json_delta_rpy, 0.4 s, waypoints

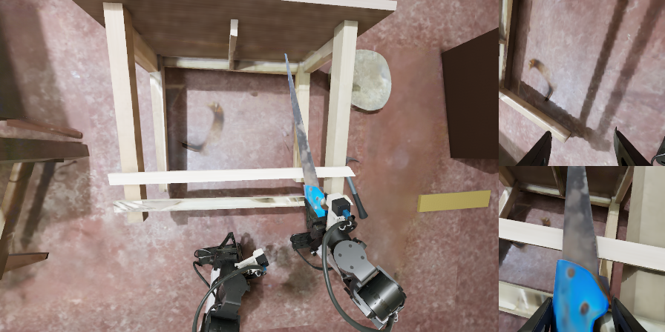R 304 -90 408, 72 7 -69, 11 -99 1, 55. L 169 153 282, 53 -22 -82, -84 -21 -49, 57. Camera 463 147 944, -8 -11 -99, -11 -99 12

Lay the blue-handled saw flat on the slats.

{"right": {"position": {"x": -2.2, "y": 0.1, "z": -18.2}, "rotation": {"roll": 0.2, "pitch": 0.8, "yaw": -0.8}, "grip": 0.16}, "left": {"position": {"x": -0.2, "y": 0.1, "z": 0.0}, "grip": 0.63}}
